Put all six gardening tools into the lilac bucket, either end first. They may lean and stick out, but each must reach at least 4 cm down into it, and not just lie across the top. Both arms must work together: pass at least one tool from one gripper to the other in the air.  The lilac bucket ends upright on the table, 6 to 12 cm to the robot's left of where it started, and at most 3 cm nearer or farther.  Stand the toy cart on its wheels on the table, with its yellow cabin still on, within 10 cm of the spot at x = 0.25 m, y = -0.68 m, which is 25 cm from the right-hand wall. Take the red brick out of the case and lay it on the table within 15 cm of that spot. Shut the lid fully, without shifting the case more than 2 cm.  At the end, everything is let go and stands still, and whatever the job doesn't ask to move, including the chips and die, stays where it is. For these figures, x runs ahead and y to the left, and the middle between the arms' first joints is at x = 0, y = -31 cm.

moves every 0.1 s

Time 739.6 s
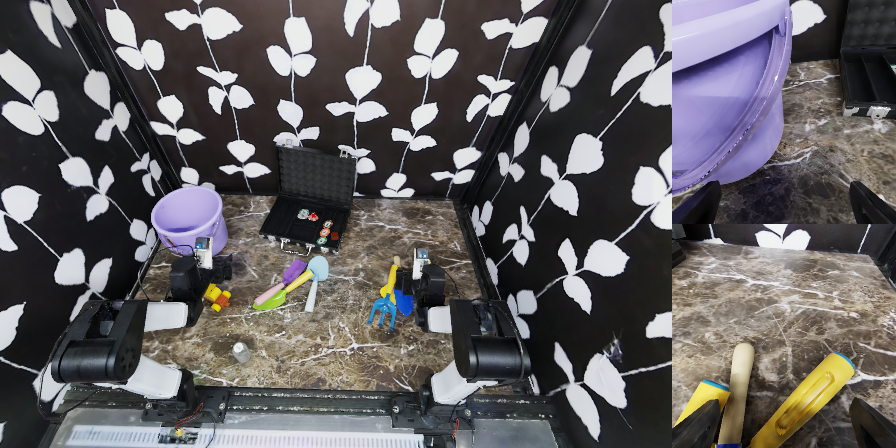C550 R563706379505549587600494498094 L405697386501537593599510495093

R499494500 L502497496
R499487501499499499500 L504494492
R489475507497495496486 L507483485499501501487
R479463515495491492486 L510470479498502502487
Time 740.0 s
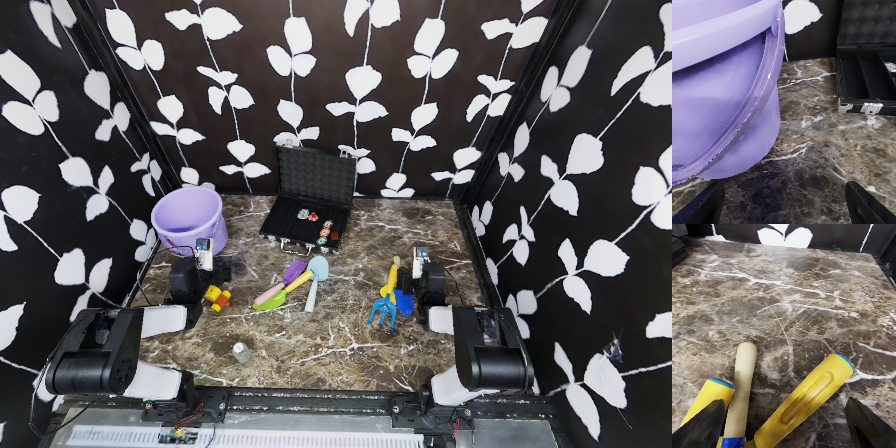C550 R562702380503551586600493501084 L407694383502538593599511493084

R459469525489482486485 L508461482494504504485
R446486527483476480491 L505462485489506506492
R439508526477472475489 L501466496482509509491
R438524523473471471493 L499472500477513510494
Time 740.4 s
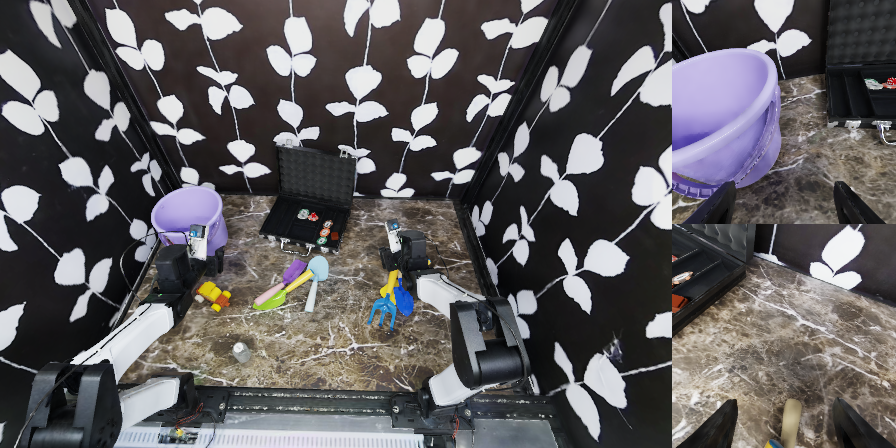C550 R543692393490559580594478527067 L408676382505541591598516488070

R441528521474469470491 L495479504472518511492
R442524520476468470494 L494485506468522511495
R445520519478466471491 L496496508466527508492
R445519518479465472494 L498502506466531505494
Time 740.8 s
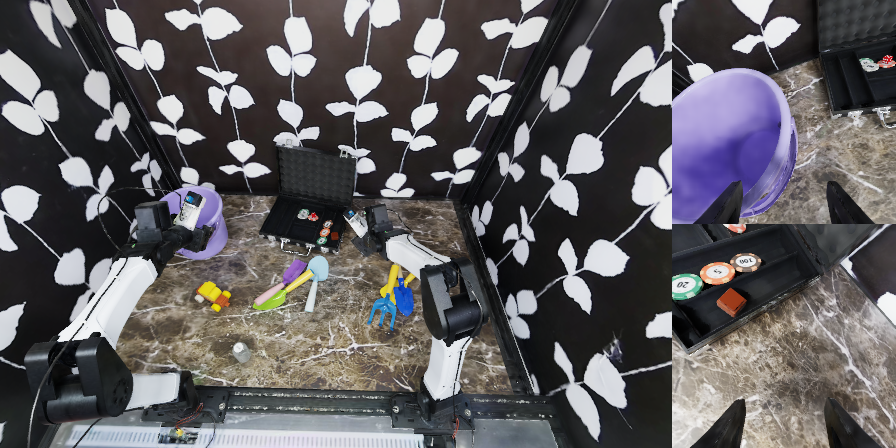C550 R521696406484576563571465561056 L404665390513562577592522467060

R451520514480466474492 L499507503469533500493
R456520509480468475495 L501506501472533496500
R466521502481472478494 L504504498476531493494
R473519497483476481500 L507501496480528491500
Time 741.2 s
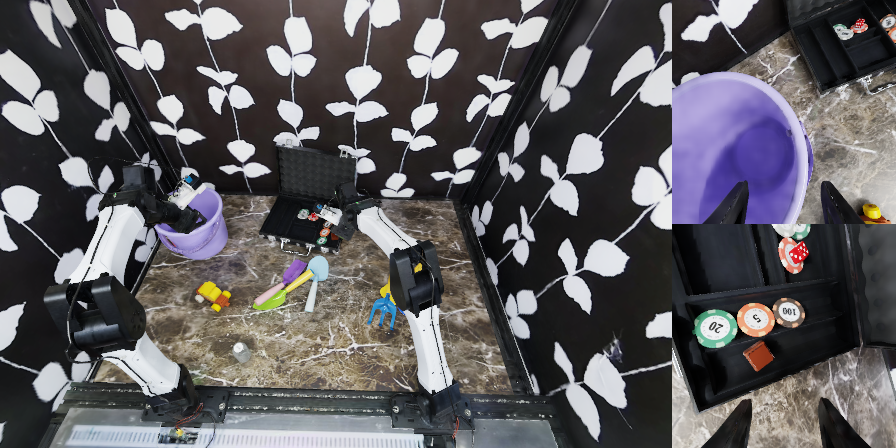C550 R505698416484585550544461581048 L400665398528578557581513443053

R485519490485482485500 L509501490484522491500
R493517487487487488500 L510501487488516491500
R501515485489492492500 L510501484491511493500
R503512487491495494500 L509499487495507494500
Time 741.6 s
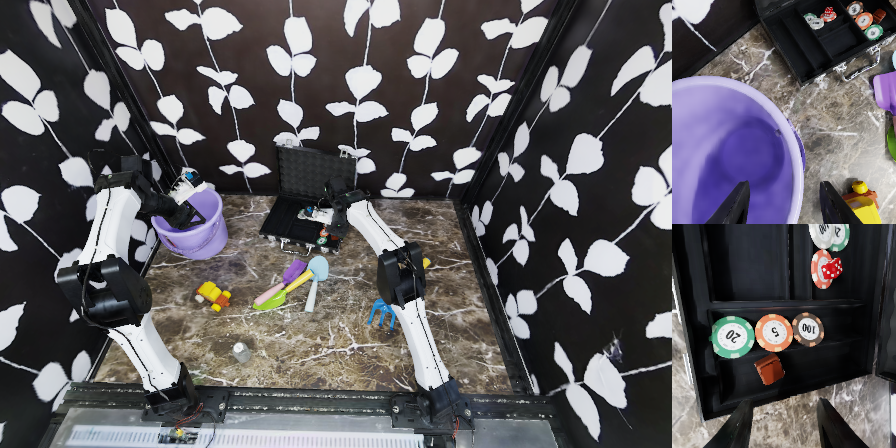C550 R500700416487591539527465590047 L400665397539582541571501429051

R503510489493497496500 L507499491497504495500
R502509493495498498500 L505498494498503496500
R501509494496499498500 L504498496499502496500
R501509495497499499500 L504497496499502496500
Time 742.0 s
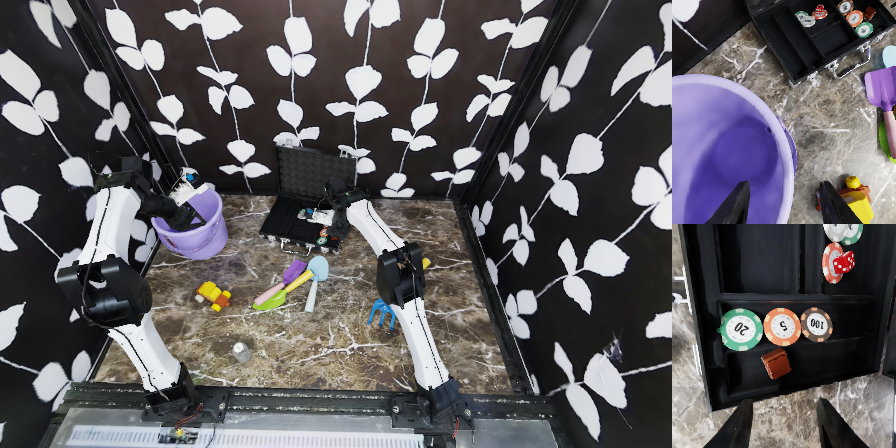C550 R500700415488592537525467591047 L401665396542582539569499428051

R500508496497499499500 L503498498499501497500
R499507497 L502498499
R499506498
hold
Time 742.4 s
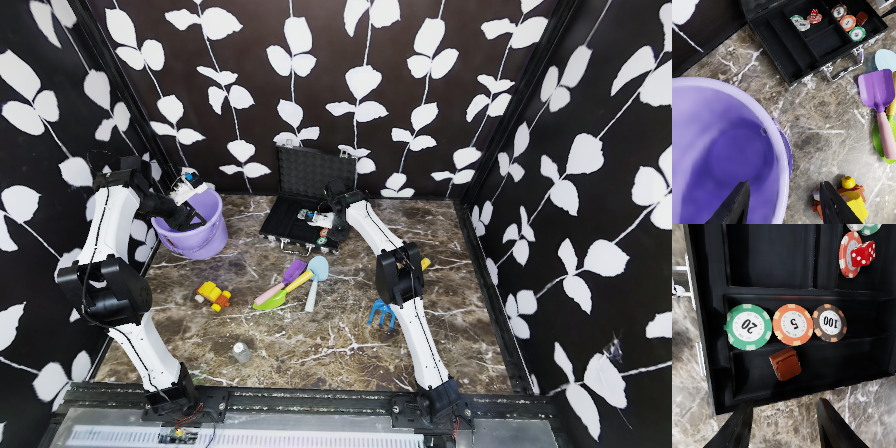C550 R501704413489594534524470592047 L402665395544582538568497427051

R498496501
R498494502
R498495501
R499497501
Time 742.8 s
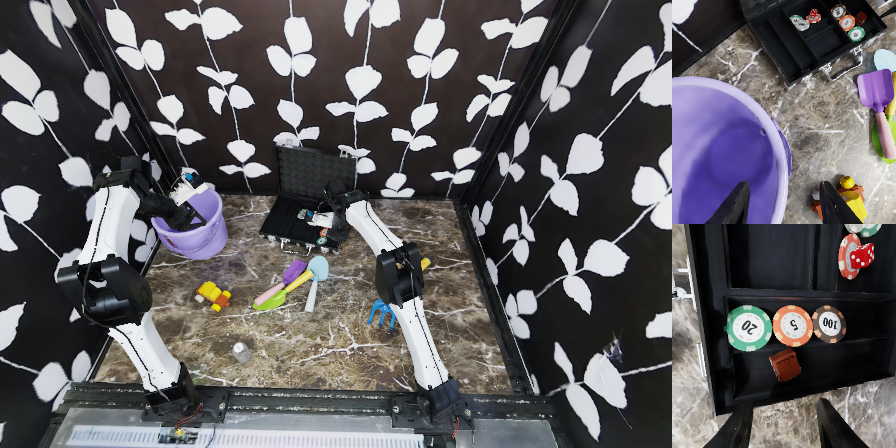C550 R500703414489593534524469592047 L402665395544582537568497427051

R499497500
R500497501
R500497501
R500497501
R500498501
R500498501
R500498501
R500498501
R500498501
R500498501
R500498501
R499502502500500503500 L500504502
R499505504499500506500 L500508503
R497515508496500510500 L501518505
R496526509494500513500 L502529507
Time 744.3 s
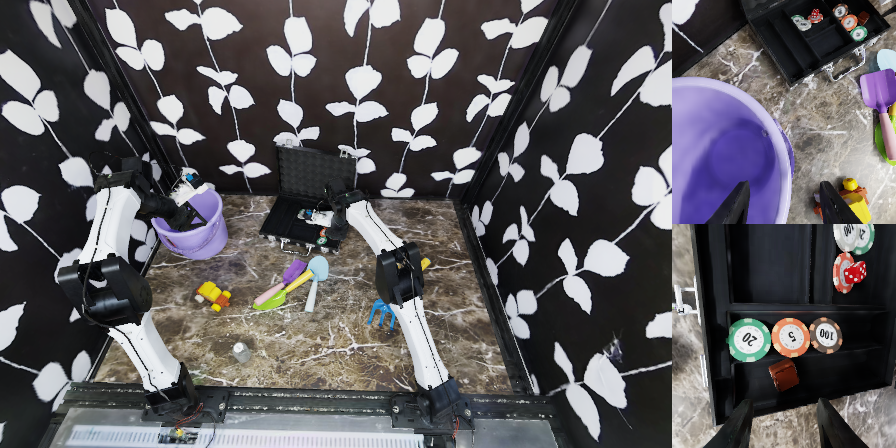C550 R498703415482592534525471592047 L402667396544582537568497427051

R497535511493500511500 L504535506
R496541511493500507500 L504532507
R494536507494500504500 L503523507
R495527503495500502500 L503514507503500501500
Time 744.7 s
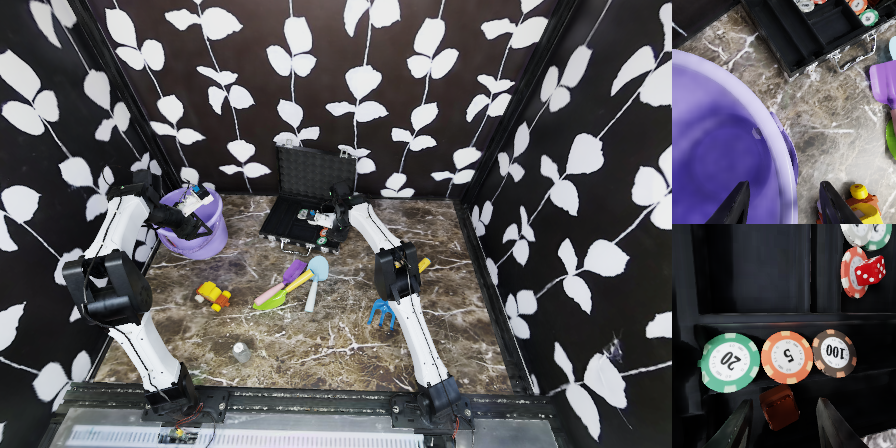C550 R498711419476592531526476593047 L402677396544582535569494427051

R498517500496501501500 L503506506504500501494
R500512499497501500500 L503503503503500501494
R501513497496501500491 L503502501501500500484
R502515496495501499491 L503499500501500500487
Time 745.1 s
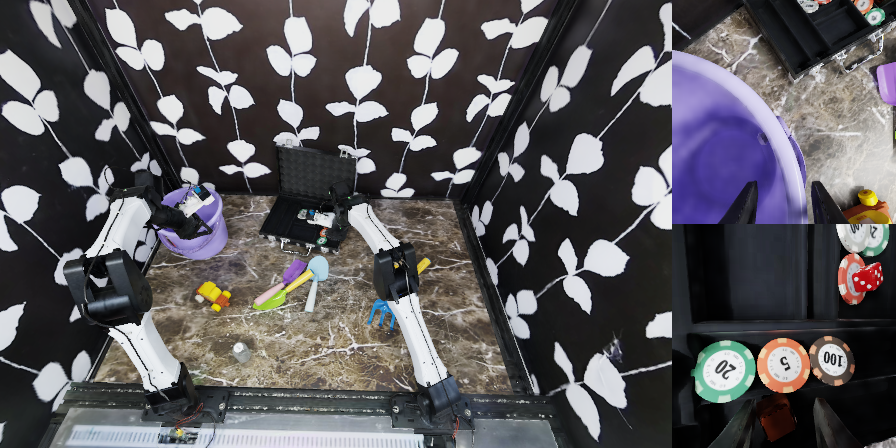C550 R497711420474591531526476593042 L402679398544582537568496427039

R502516496495501499489 L504499499501500500479
R503517495495501499493 L503499499501500500485
R503516494495501499466 L503499499500500500474
R502512495497501500469 L502497499501500500481
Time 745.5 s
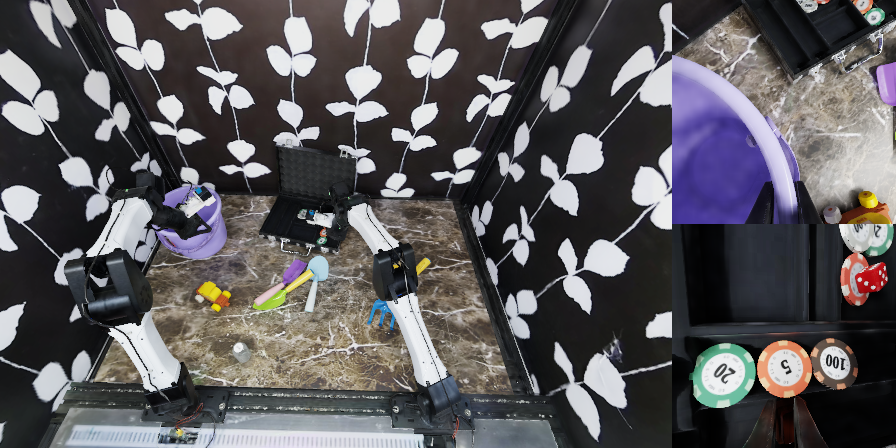C550 R496713420474592530527477594007 L402680398544582537568496427015

R502512495497501499487 L501496499501500500485
R502509497 L501496499501500500485
R499498502 L501497499501500500485
R500498502 L501497499
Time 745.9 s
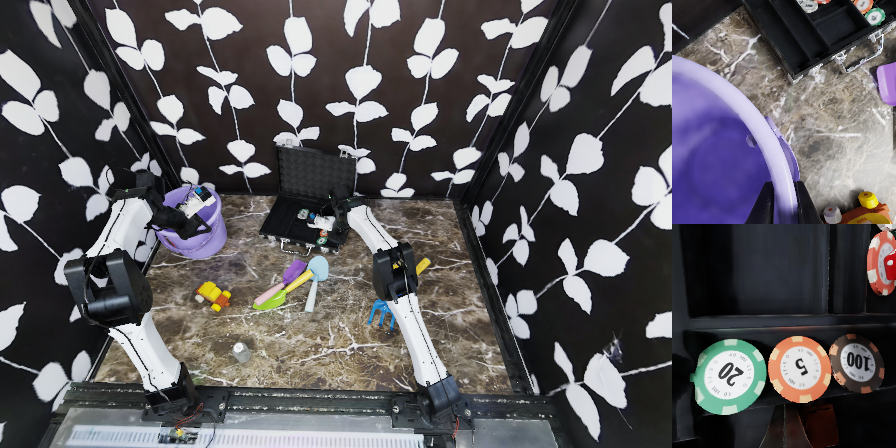C550 R497716418475593527527480594000 L402680398544582537568496427015

R501493501 L501494499
R503488499 L500492499
R507474495 L494488499
R510461490502500501500 L488484499
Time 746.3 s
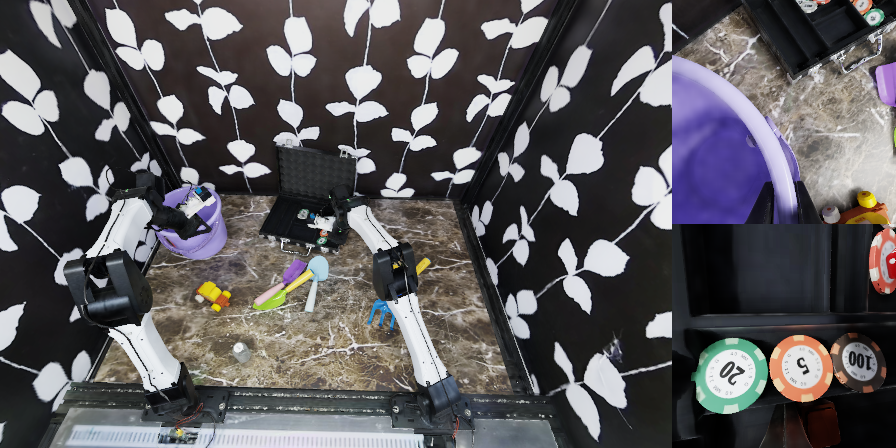C550 R497716417475593526527481594000 L402679397544582537569496427015

R510455489503500501500 L475484498
R511450491505500501500 L464489499
R508457498506500502500 L456498498
R506467500505500502500 L456505499
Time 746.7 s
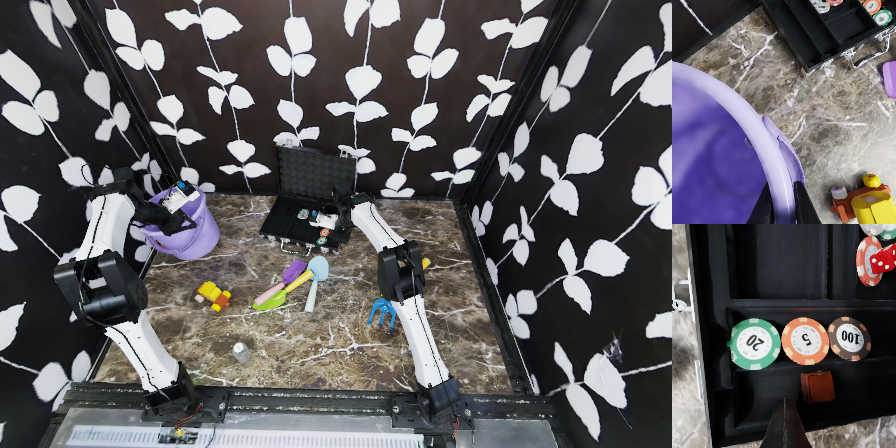C550 R499709414475593526527481594000 L393673397542581540571498430014

R504475502505500501500 L464508499499504499490
R503478501504499501500 L471508499500505499490
R502477502505499501500 L483511498500505498490
R501475503505499501500 L490514499500504498490
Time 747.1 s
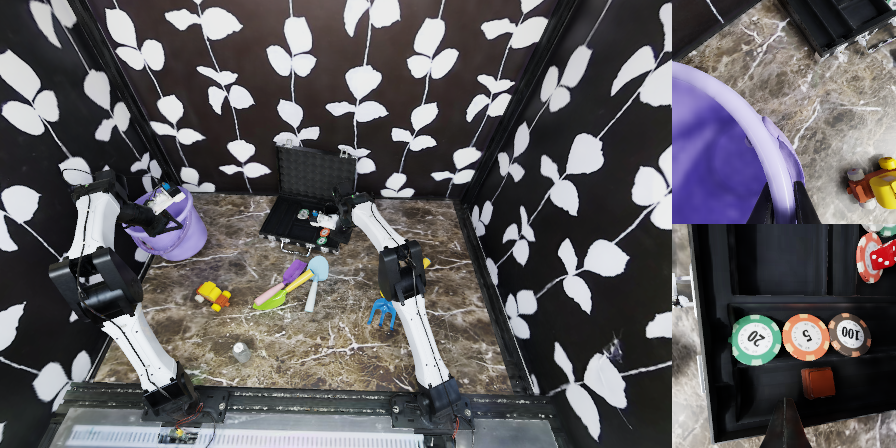C550 R500708414475593526528481594000 L382675397541582540570499429014

R501477503505499501500 L496515500499504498490
R501482503504499501500 L498516501499503498490
R501490502 L498515501499503497490
R501498502 L498515501498502497490
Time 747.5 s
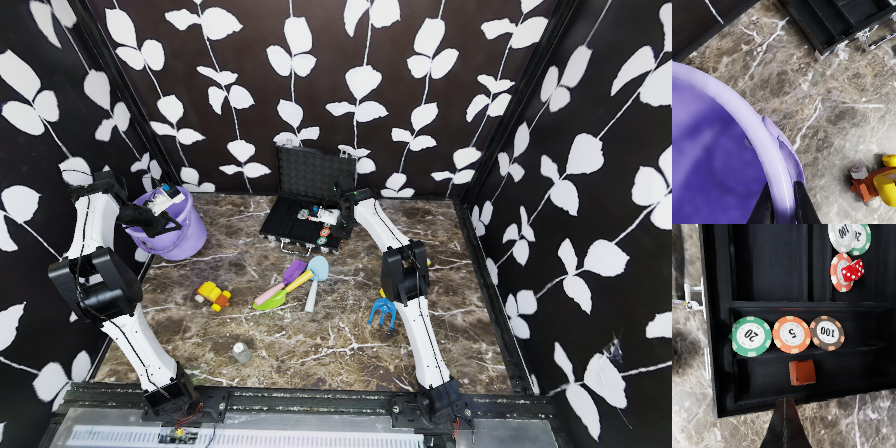C550 R500702414474592530527477593000 L382675397541582540569500428014

R500503501 L498514501498502497490
R500503500 L498514501498501497490
R500503500 L498514501498501497490
R500503500 L499514501498501497490
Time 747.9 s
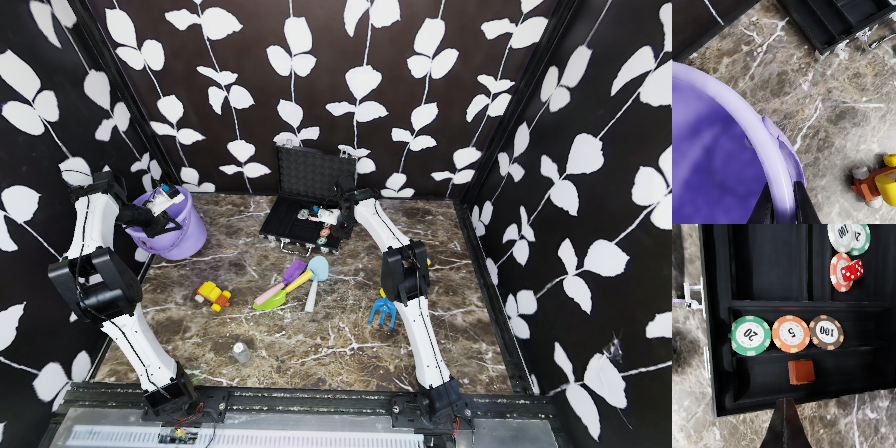C550 R500702414474592530527477594000 L382675397542581540569501427014

R500503500 L499513500497501497490
R500503500 L500513499497501497490
R500503500 L501512499496500497490
R499503500 L501511499496499497490
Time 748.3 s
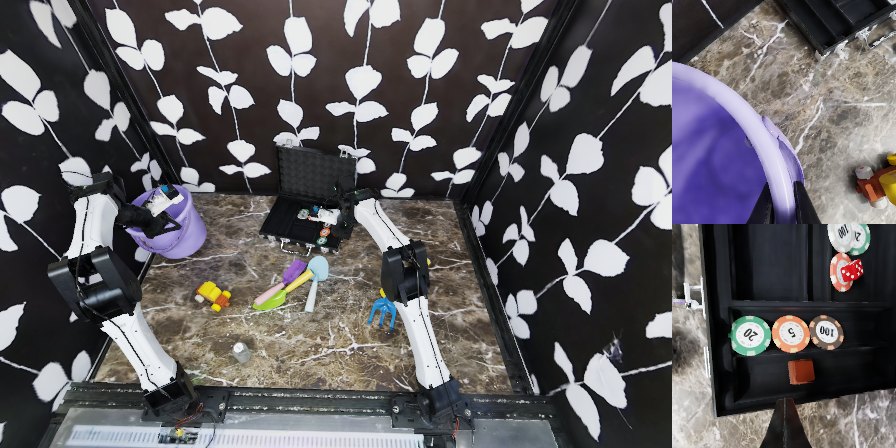C550 R500702414474592530527477594000 L381676397543581541567501426014

R500503500 L502511498496499497490
R500503500 L502511498496499497490
R500503500 L502511498495499497490
R500503500 L502511498495499497490
R500503500 L502511498495499497490
R500503500 L502511498495499497490
R500503500 L502511498495499498490
R500502500 L502511498495499497490
R500503500 L502511498495499497490
R500503500 L502511498495499498490
R500502500 L502511498495499498490
R500502500 L502511498495499497490
R500502500 L502511498495499497490
R500502500 L502511498495499498490
L502511498495499498490
L502511498495499497490
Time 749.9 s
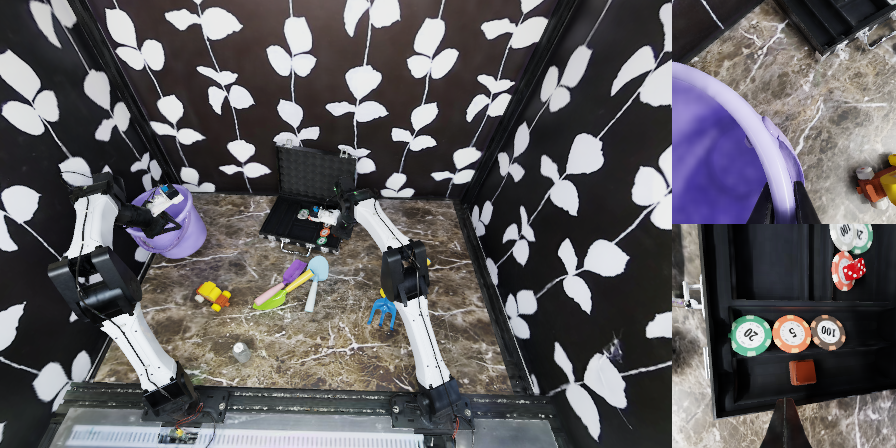C550 R500703414474592530527477594000 L381676397543580541567502426014

L502511498495499497490
L502511498495499498490
L502510498495499498490
R500500501501500500540 L502511498495499498537
R500501502501500499540 L502511498495499498537
R501504504502501497525 L501509497495499498527
